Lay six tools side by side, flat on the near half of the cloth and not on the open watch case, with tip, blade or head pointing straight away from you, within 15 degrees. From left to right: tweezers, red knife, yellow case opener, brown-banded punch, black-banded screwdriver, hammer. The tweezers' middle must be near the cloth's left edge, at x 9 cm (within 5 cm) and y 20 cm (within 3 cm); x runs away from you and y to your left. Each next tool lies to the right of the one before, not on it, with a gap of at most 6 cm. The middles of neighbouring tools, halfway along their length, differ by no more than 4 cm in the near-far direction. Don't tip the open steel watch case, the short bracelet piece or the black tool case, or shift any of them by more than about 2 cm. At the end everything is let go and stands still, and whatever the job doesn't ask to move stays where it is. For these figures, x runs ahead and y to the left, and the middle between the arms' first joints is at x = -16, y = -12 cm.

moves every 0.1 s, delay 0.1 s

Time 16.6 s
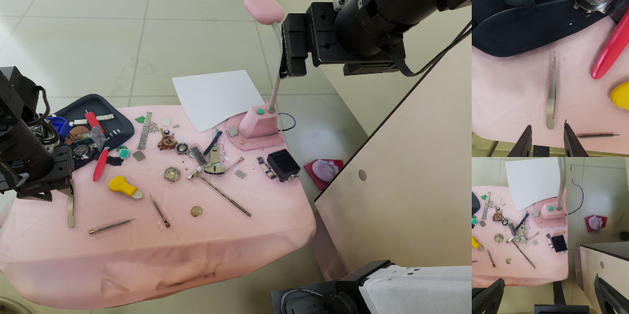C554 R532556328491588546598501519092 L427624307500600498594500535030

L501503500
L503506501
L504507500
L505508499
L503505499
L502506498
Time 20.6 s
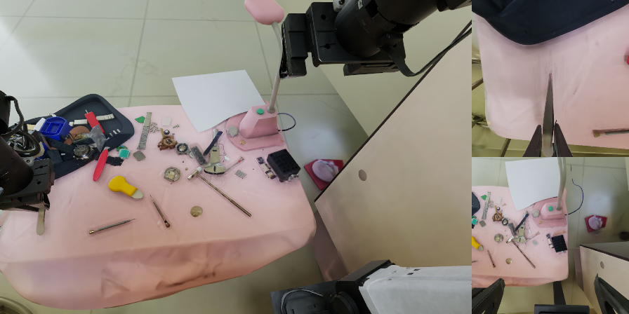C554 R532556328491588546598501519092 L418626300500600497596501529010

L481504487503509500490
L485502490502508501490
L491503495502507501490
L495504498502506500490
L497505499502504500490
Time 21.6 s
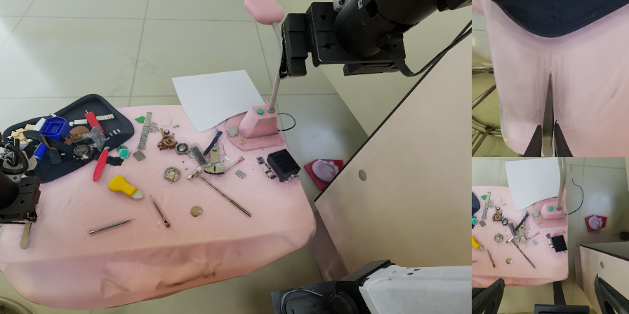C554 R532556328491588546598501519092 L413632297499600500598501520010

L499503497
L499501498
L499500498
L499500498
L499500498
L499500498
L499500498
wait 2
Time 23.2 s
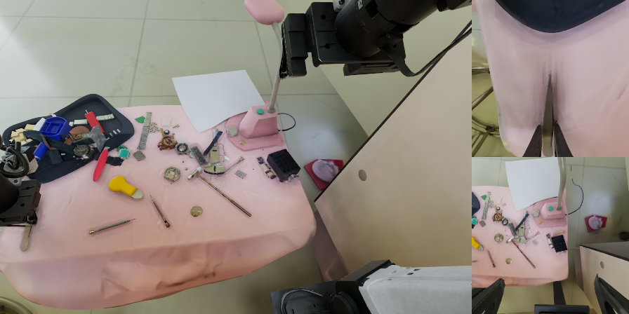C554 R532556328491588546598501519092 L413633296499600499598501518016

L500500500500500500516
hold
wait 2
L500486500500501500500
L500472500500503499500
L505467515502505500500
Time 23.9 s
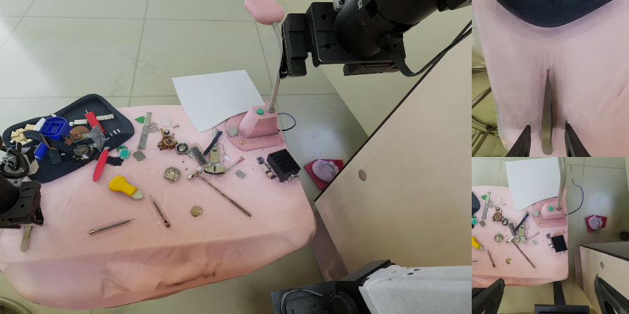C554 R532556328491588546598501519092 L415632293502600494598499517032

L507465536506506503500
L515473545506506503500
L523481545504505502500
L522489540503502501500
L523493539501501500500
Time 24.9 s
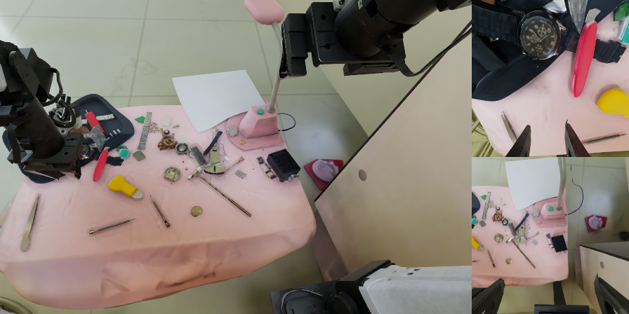C554 R532556328491588546598501519092 L429623320499600499600501503032

L520504530501502500500
L517506525
L515507523501502500500
L512504518
L508504514
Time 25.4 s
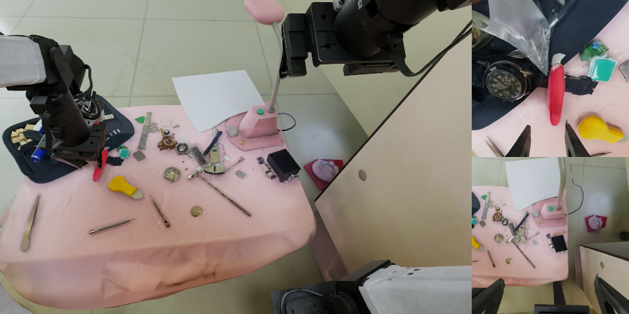C554 R532556328491588546598501519092 L434628327499600496600501500032

L506504512503501500500
L505505511503501500500
L505508507
L505510504
L505512501
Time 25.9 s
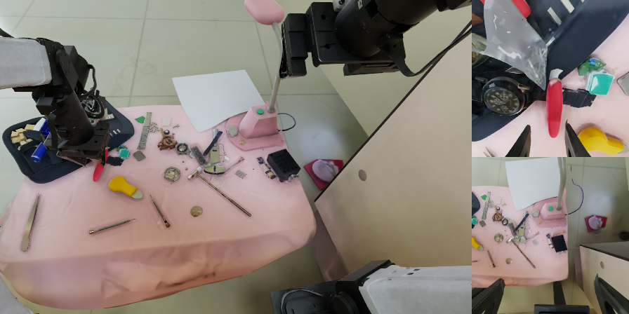C554 R532556328491588546598501519092 L434629330499600500600501500032

L505512499
L505510499
L505507499
L505505500
L505505500
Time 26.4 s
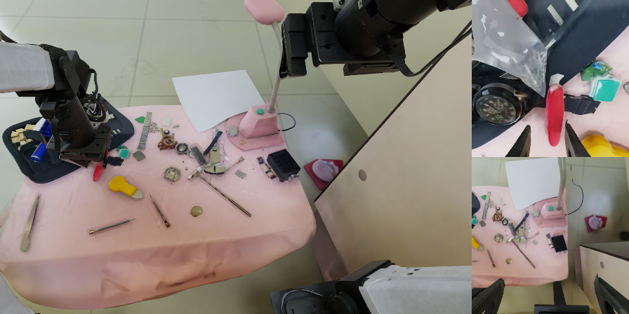C554 R532556328491588546598501519092 L434631329499600500600501500032

L505504500
L505504500
L505504500
L505504500
L505504500
L505504500
L504503500
L503502500
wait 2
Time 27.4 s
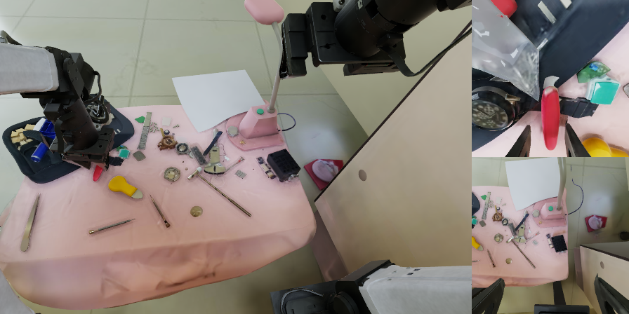C554 R532556328491588546598501519092 L435632329499600499600501499032

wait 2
L500500500500500499467
L500500500500500499467
L500500500500500500484
L500500500500500500484
L500500500500500500484
L500498490
L499497480
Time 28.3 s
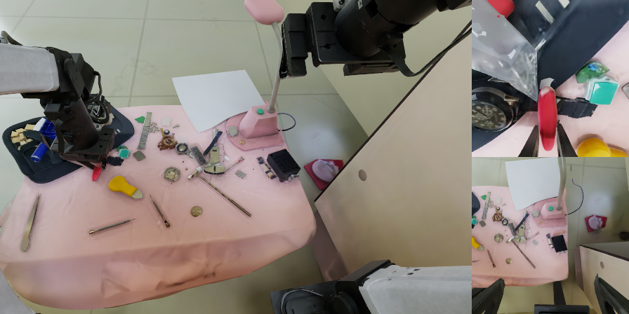C554 R532556328491588546598501519092 L435632329499600499600501499016

L499495471
L499494466
L498483477
L497472489
L490468486502497500490
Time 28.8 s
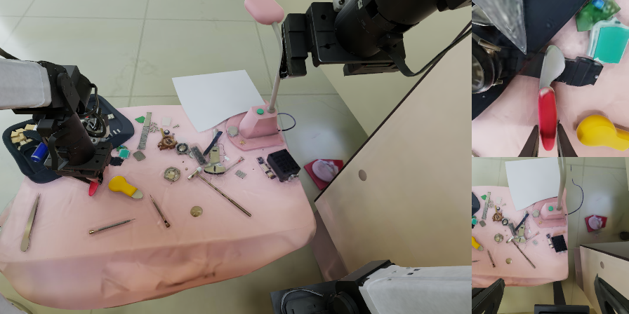C554 R532556328491588546598501519092 L436631318500600495600500499016

L483467482505495500490
L479470479506493501490
L478480470504493500490
L478488466503493500490
L476491462502493500490
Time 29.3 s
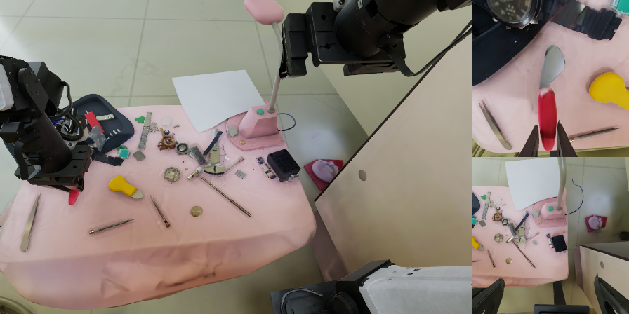C554 R532556328491588546598501519092 L430624308500600497600500509016

L482490474502496501490
L485496480503496501490
L486502482503496501490
L485505481503495501490
L487503485503496501490
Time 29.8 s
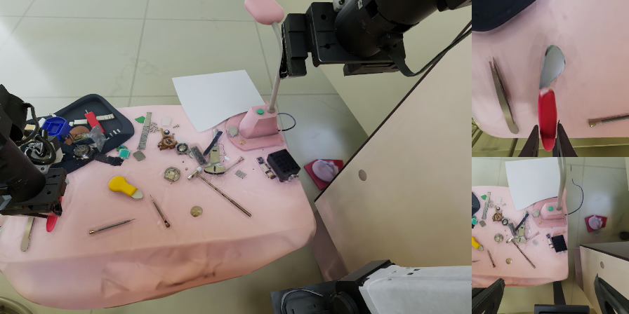C554 R532556328491588546598501519092 L425627297501600496599500517016

L490498491503498501490
L493499498503499501490
L495501502504499502490
L496502503503499501490
L497503501
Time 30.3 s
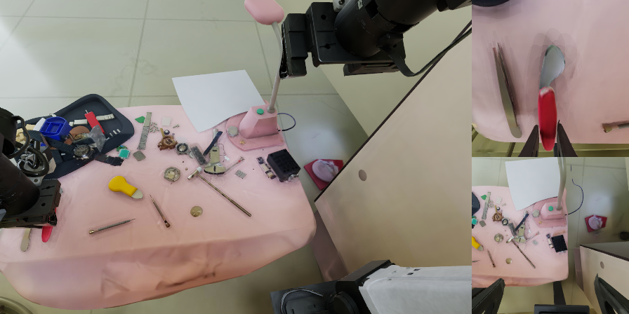C554 R532556328491588546598501519092 L423630295501600497598500519016

L497504502502498501490
L498506500
L498506499
L498503500
hold
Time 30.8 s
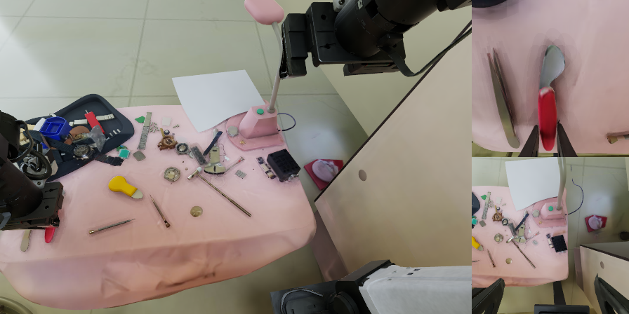C554 R532556328491588546598501519092 L423632295500600498598500519016

L498499500
L498499500
L498499500
L498499500
L498499500
L498499500
hold
L498499500
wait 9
L500499500500500500514
L500499501500500500514
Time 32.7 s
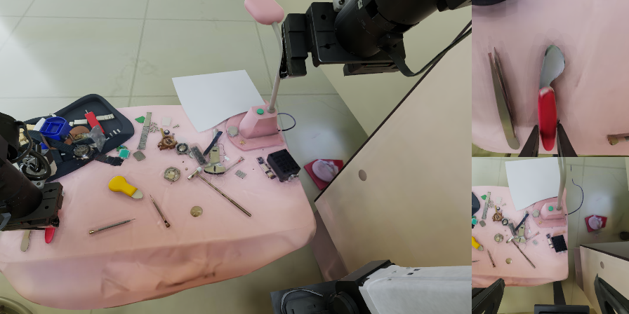C554 R532556328491588546598501519092 L423632295500600499598500521017

L500499501500500500512
hold
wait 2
L500486501500506500500
L500473501500513500500
L500471506502520501514
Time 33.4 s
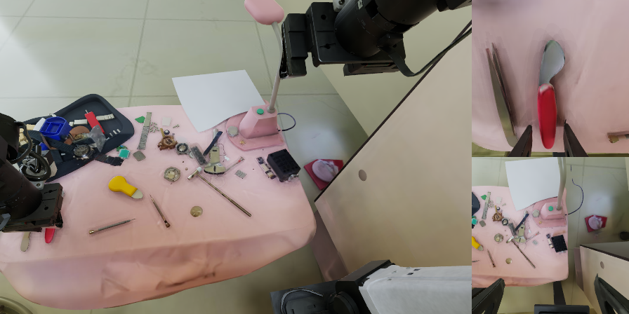C554 R532556328491588546598501519092 L424630292502600494598499518029

L499475515506525502514
L503483514505528501507
L507487512503530501500
L510487515503531501500
L511486516503532501500
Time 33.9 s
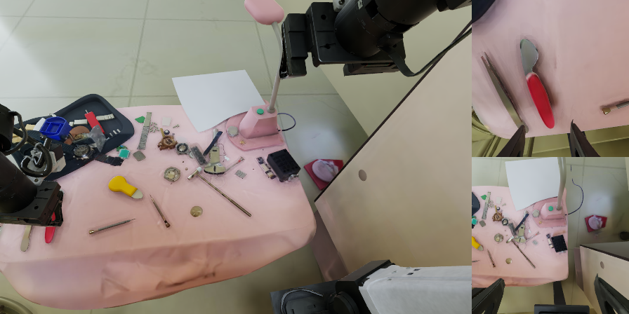C554 R532556328491588546598501519092 L425626295501600497599499489043

L512487517503531501500
L514488517503531501500
L515489517502531501500
L516490517502531501500
L517492518501530500500
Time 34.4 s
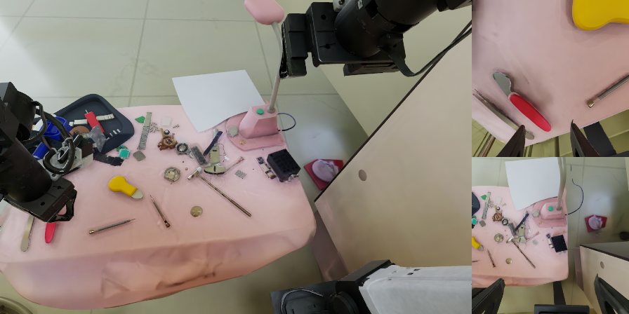C554 R532556328491588546598501519092 L430623300500600500589500455043

L518494517501530500500
L519495517500530500500
L519495516500530501500
L520496517500530501500
L520496517500530501500
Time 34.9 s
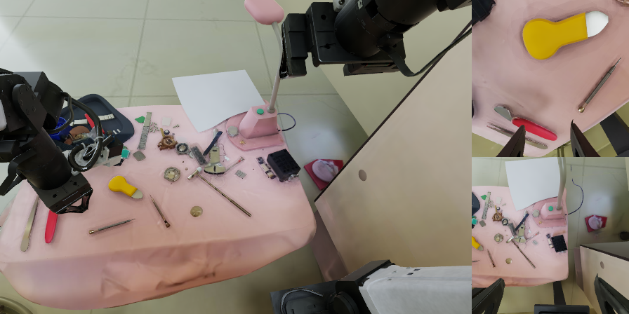C554 R532556328491588546598501519092 L437622305500600500569500427043

L520497517500530500500
L520497516500530500500
L520498516500531500500
L520498516500531500500
L520499515500531500500
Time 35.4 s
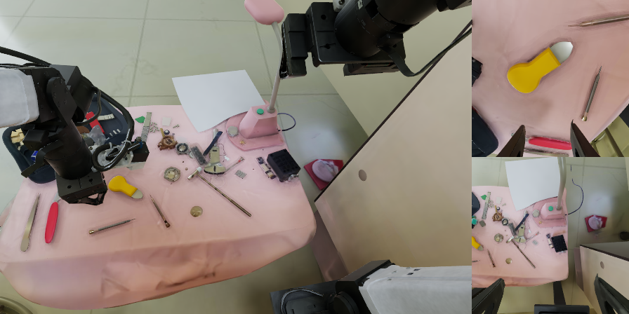C554 R532556328491588546598501519092 L444622311500600500540500408043

L520499515500531500500
L519500514500531500500
L518500514501531500500
L517501513501531500500
L517501513501531500500
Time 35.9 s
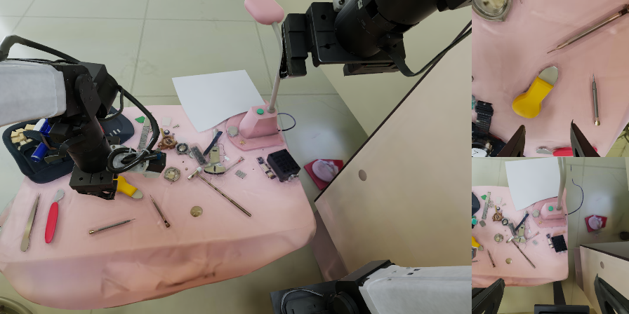C554 R532556328491588546598501519092 L450624314500600499507499400043

L515502513501531500500
L514503513501531500500
L512505513501531500500
L511507512501531500500
L508508509501525500500
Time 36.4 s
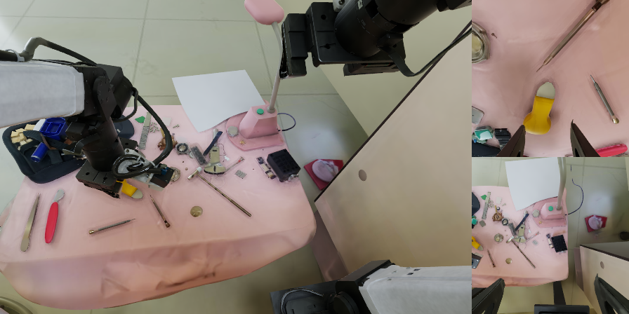C554 R532556328491588546598501519092 L454626316500600498473498404043

L507509507501518500500
L505509504501512500500
L504511501500509500500
L504513496498508500500
L503515494497507501500
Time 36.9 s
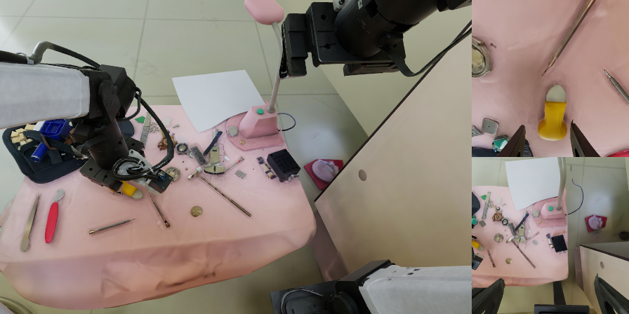C554 R532556328491588546598501519092 L454628319501600503461503408043

L503515494497507501500
L503512494497506501500
L503509494497505500500
L503507495497504500500
L503506495497504500500
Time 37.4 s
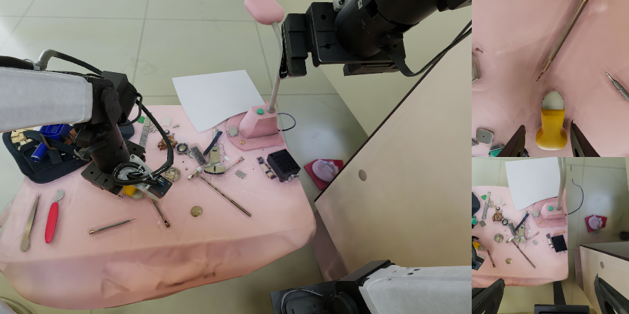C554 R532556328491588546598501519092 L454630319501600502458502409043

L503506495497503500500
L504506496497503500500
L504506496497503500500
L503506496497503500500
L503505496498503500500
L503505496498503500500
L504505496497503500500
L504505496497503500500
L503505496498503500500
L503505496498503500500
L504505496498503500500
L503505496498503500500
L503505496498503500500
L504505496498503500500
L503505496497503500500
L503505496498503500500
L504505496498503500500
L504505496498503500500
L503505496498503500500
L503505496498503500500
L503505496498503500500
L505507495498503500500
L506508494498503500500
L506507495497503500500
L505505496498502500500
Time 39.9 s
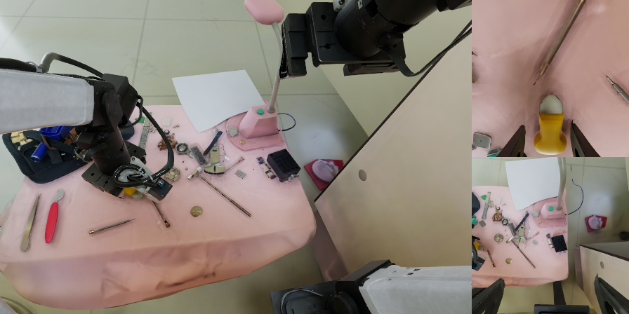C554 R532556328491588546598501519092 L454631318500600501457501410043

L505505497498502500460
L505504497498502500460
L504504497498502500477
L504504497498502500477
L504503497498502500477
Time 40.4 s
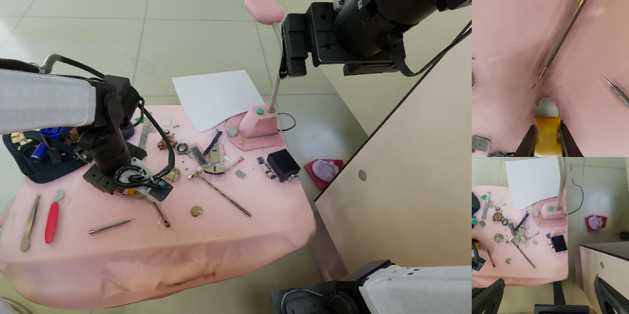C554 R532556328491588546598501519092 L455632318500600501457501410023

L504489497
L504475497497502500490
L503473500499494500490
L503473511505486500490
L501478509505478500490
L499480506504474500490
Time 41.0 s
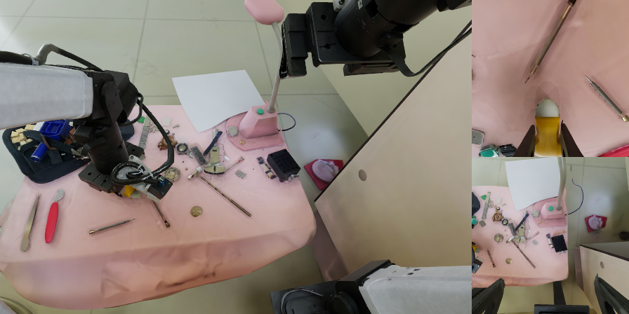C554 R532556328491588546598501519092 L454628315500600495466496406023

L497482506504472500490
L496482505505472500490
L492483504505471500490
L490484502504470500490
L489486499503470500490
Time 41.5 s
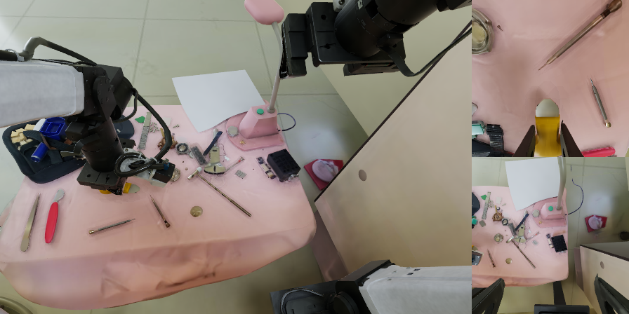C554 R532556328491588546598501519092 L452624315500600498499498400023

L489489496502470500490
L489490494501470500490
L488492491500470500490
L487494490500470500490
L487494490500470500490
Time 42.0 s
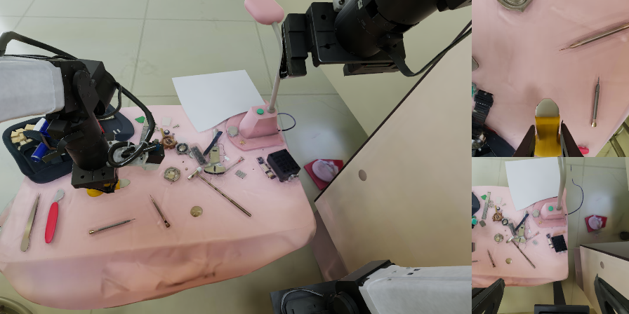C554 R532556328491588546598501519092 L447623314500600499534499406023

L487494490500470500490
L487494490500470500490
L487495490500470500490
L488496490501471500490
L488496490501471500490
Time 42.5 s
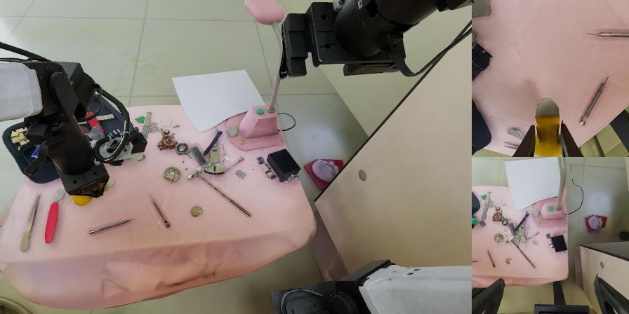C554 R532556328491588546598501519092 L441622310500600498565499424023

L488496491501471500490
L488497492501470500490
L489498493500470500490
L490498494501470500490
L490499494501470501490
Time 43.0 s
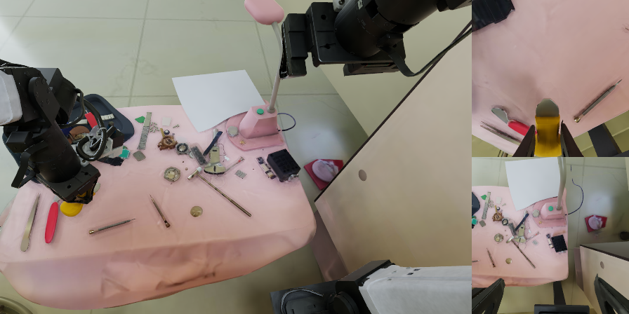C554 R532556328491588546598501519092 L436623306500600497588499452023

L491500494501470501490
L491500496502471501490
L492500497502470501490
L492500497502470501490
L494502499502470501490
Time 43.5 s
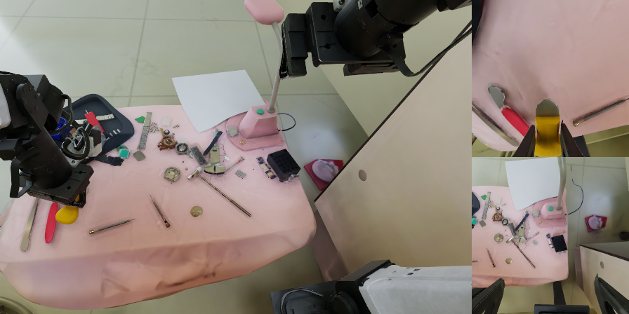C554 R532556328491588546598501519092 L433625304500600496599500486023

L495504499502470501490
L498506500502477501490
L499508499501484500490
L500508500500490500490
L500509500500493500490
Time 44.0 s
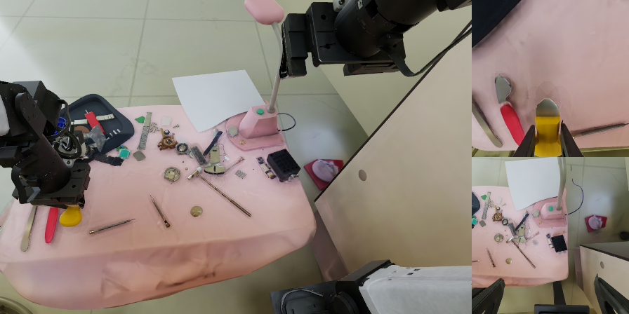C554 R532556328491588546598501519092 L433628304499600499599501511023

L500510499499495500490
L501511497498495500490
L501511498498496500490
L501508498499497500490
L501505498
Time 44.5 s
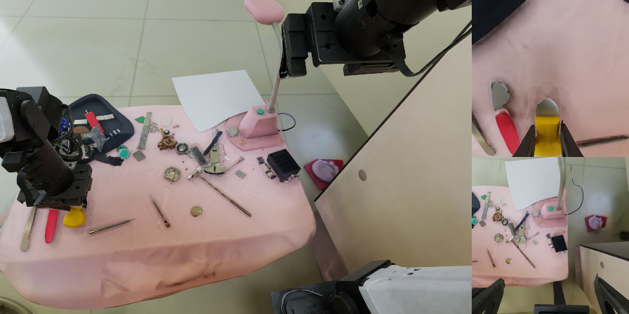C554 R532556328491588546598501519092 L433631304499600499599501516023

L502503498
L501502499
L501502499
L501502499
L501502499
L501502499
L501502499
L501502499
L501502499
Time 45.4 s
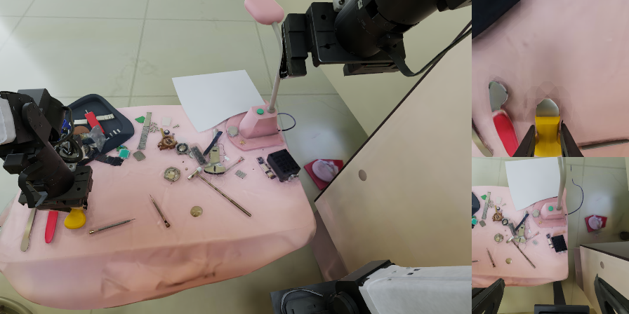C554 R532556328491588546598501519092 L433631304499600498599501517023

hold
hold
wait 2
L500500500500500500515
L500500500500500500515
L500500501500500500513
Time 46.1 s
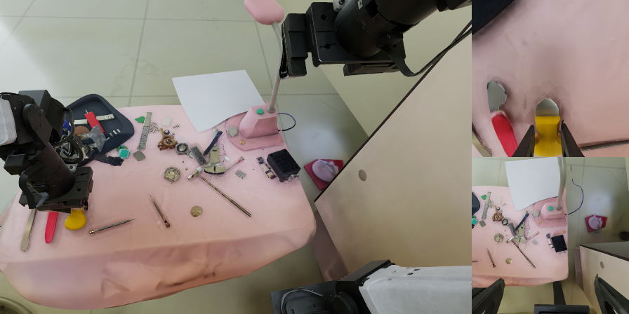C554 R532556328491588546598501519092 L433631304499600498599501517037

hold
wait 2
L500487501500507500500
L500476501500513500500
L502473503502520500490
L502472511506524500490
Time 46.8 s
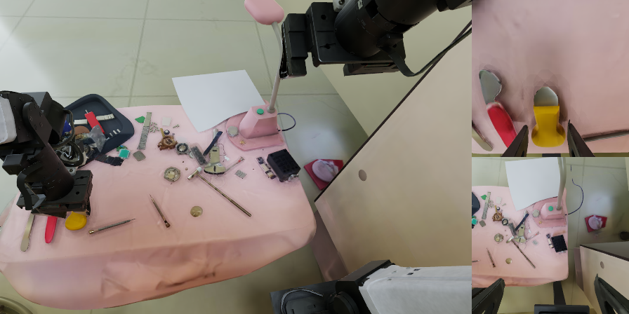C554 R532556328491588546598501519092 L433630301500600493600500510032

L505476510506527500495
L508480508505529500500
L511482506505529500500
L512482505506529500500
L514483502505529500500
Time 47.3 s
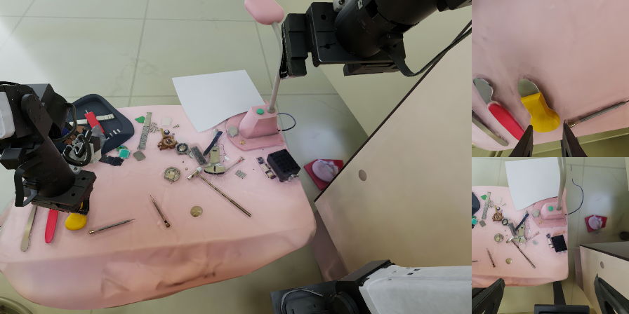C554 R532556328491588546598501519092 L436626302500600496598499479028

L515485499504529500500
L516489496503529500500
L516492493502529500500
L516495491501529500500
L515496491501529500500
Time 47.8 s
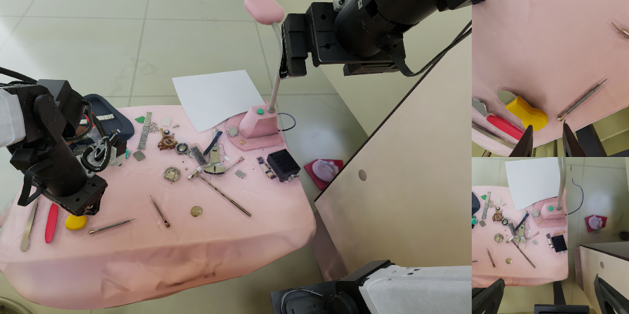C554 R532556328491588546598501519092 L442623301499600499585500447028

L514497491501529500500
L514498492501529500500
L513500493501529500500
L511501494501529500500
L509504496502529500500
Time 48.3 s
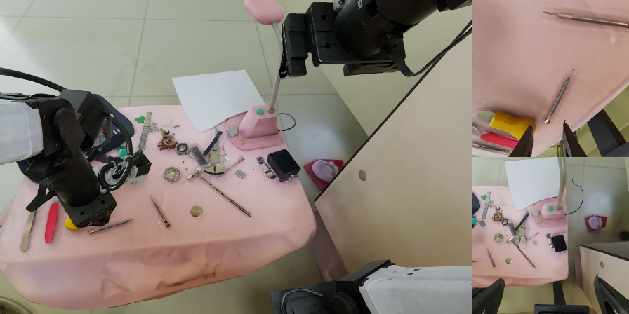C554 R532556328491588546598501519092 L448625297499600496563498422028

L507506498503529499500
L504508499502523499500
L502507500502516500500
L501507500501511500500
L501508499500508500500
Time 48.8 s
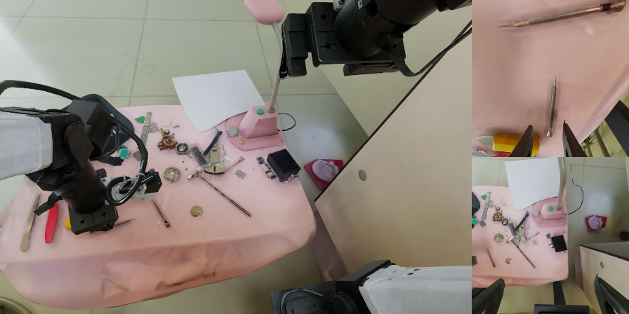C554 R532556328491588546598501519092 L449629298500600499543500410028

L500509498499507500500
L500509498499506500500
L500508498500505500500
L500505499500504500500
L500502498499503500500
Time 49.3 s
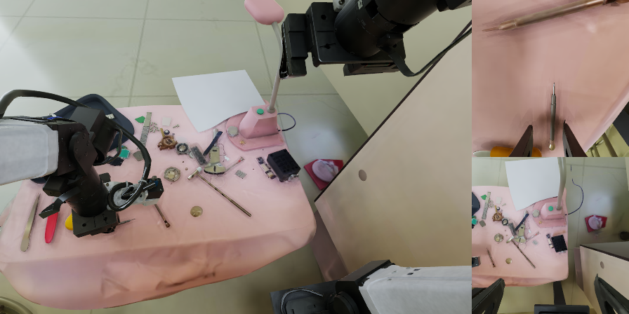C554 R532556328491588546598501519092 L449632298500600499539500408028

hold
hold
hold
hold
L500499500500502500472
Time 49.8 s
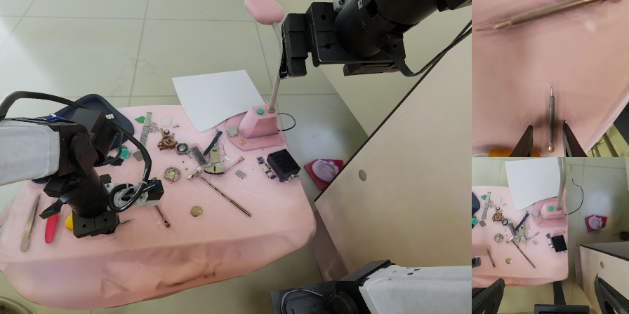C554 R532556328491588546598501519092 L449632298500600499538499408028

L500499500500501500472
L500499500500501500492
hold
hold
hold
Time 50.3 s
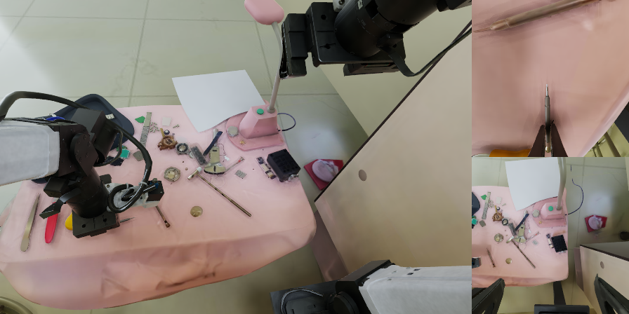C554 R532556328491588546598501519092 L449632298500600499537499407004

L500486500
L500472500
L500469506503492500496
L500470518508483500496
L498478517507476500496
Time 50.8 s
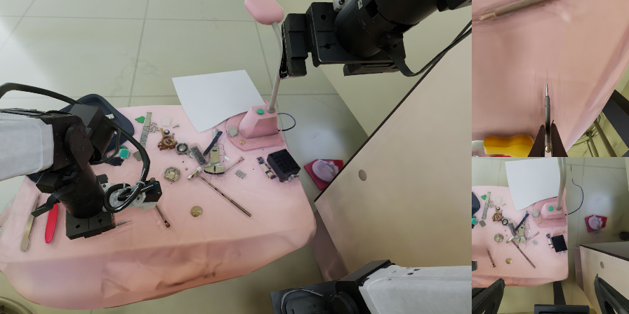C554 R532556328491588546598501519092 L449627296499600496541496409004

L497483514505472500496
L497484514505470500496
L495484515505468500496
L495486515504467500496
L494487515504467501496
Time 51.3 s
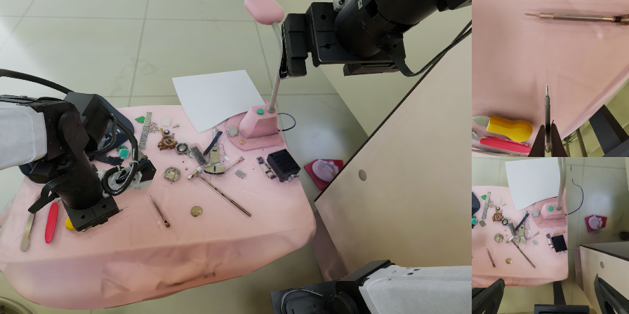C554 R532556328491588546598501519092 L448624298499600497568498426004

L494490514503467501496
L493492514503467500496
L493494513502467500496
L493495514502468500496
L494496514503468500496
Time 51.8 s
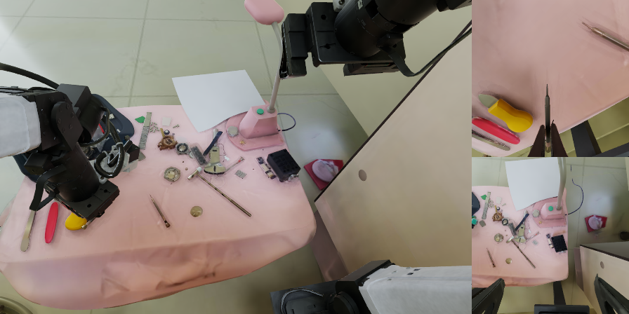C554 R532556328491588546598501519092 L446623300499600497589499455004

L494497513503467501496
L495499512503467501496
L494501514503467501496
L495504514503467500496
L495506513503467500496
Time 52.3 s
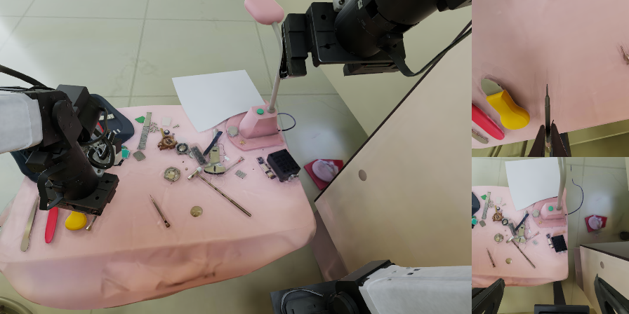C554 R532556328491588546598501519092 L445626300499600495599500490004

L497507510503474500496
L498508506502482500496
L499509502501488500496
L499511499500491500496
L499511498500492500496
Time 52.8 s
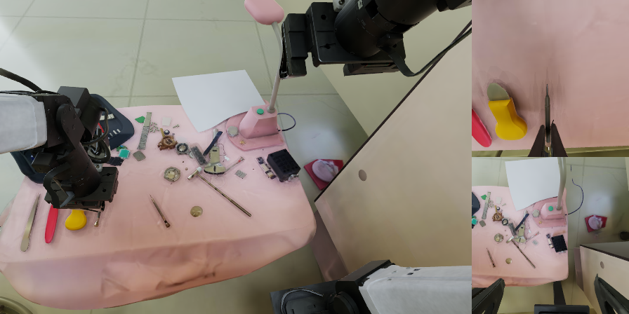C554 R532556328491588546598501519092 L445629303499600499599501510004

L500510498500493500496
L500509498499494500496
L500506499499496500496
L500504499500497500496
L500502500
